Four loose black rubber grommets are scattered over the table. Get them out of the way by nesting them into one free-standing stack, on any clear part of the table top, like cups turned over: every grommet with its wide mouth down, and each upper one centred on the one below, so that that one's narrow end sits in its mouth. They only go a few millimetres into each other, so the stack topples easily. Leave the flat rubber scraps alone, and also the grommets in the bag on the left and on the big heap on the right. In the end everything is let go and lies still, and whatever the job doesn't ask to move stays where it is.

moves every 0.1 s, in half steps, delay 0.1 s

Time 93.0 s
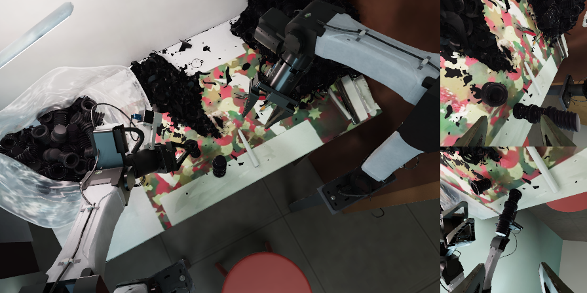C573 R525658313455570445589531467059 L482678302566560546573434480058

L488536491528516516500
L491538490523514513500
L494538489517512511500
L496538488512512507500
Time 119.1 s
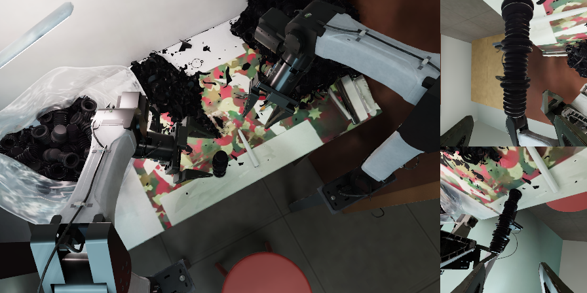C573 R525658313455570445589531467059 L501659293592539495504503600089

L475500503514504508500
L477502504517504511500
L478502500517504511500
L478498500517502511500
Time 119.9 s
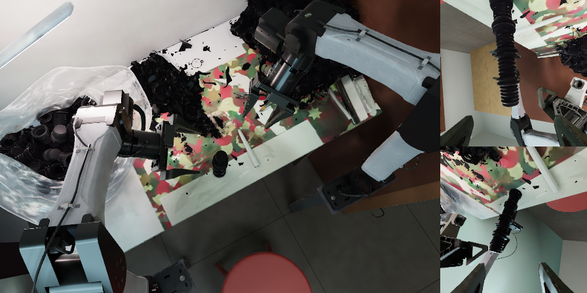C573 R525658313455570445589531467059 L494659295590545499505492600089

L485482494517502511500
L485482494518502509500
L484482496518502509500
L491484496514502508500
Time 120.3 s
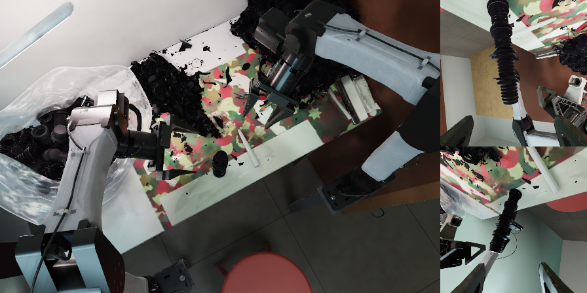C573 R525658313455570445589531467059 L492658295588547501505487599089

L493484495510502506500
L496484494509502506500
L498486495509502506500
L498486495509502506500
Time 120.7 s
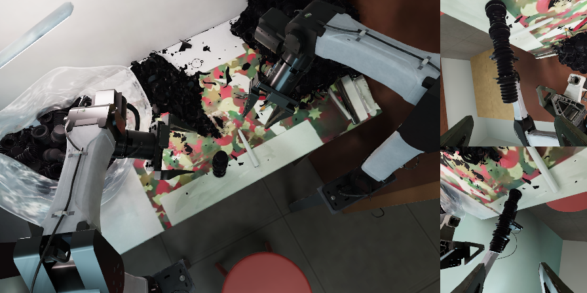C573 R525658313455570445589531467059 L491657295588547502506485599089

L498486495507502505500
L498488495507502505500
L499494497
hold
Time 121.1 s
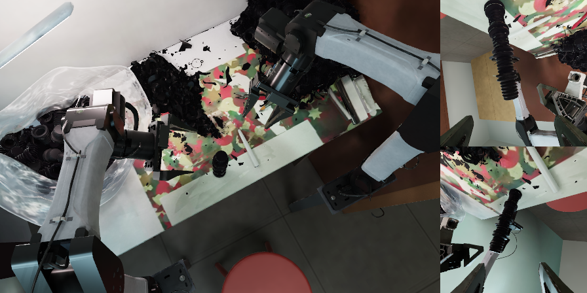C573 R525658313455570445589531467059 L491656294587549503507482598089

hold
hold
hold
hold
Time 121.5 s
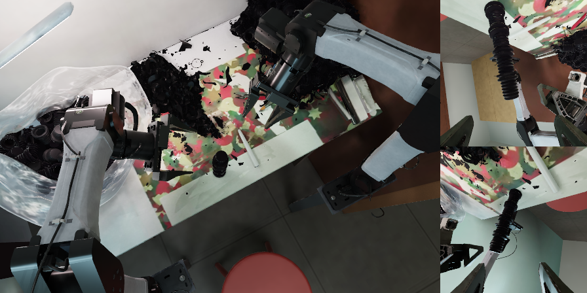C573 R525658313455570445589531467059 L491656294587550503507481598089

hold
hold
hold
hold
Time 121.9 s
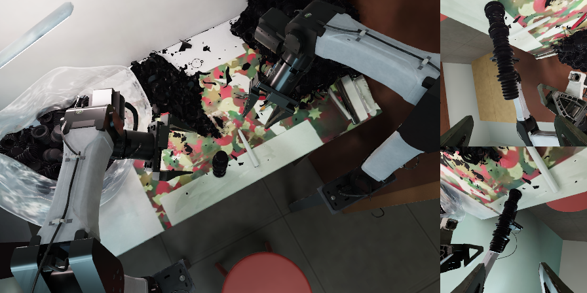C573 R525658313455570445589531467059 L491656294587550503507481598089

hold
hold
hold
hold
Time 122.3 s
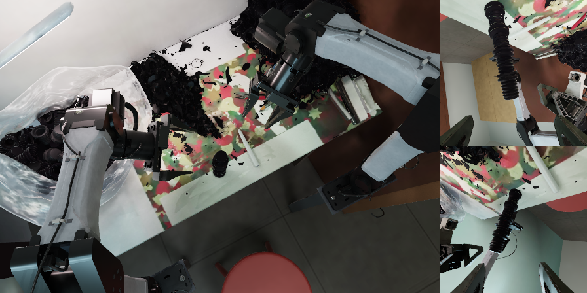C573 R525658313455570445589531467059 L491656294587550503507481598089

hold
hold
hold
hold
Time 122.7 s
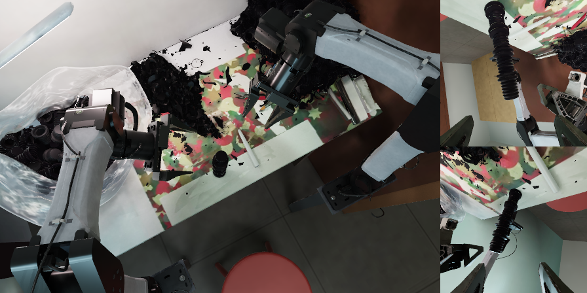C573 R525658313455570445589531467059 L491656294587550503507481598089

done
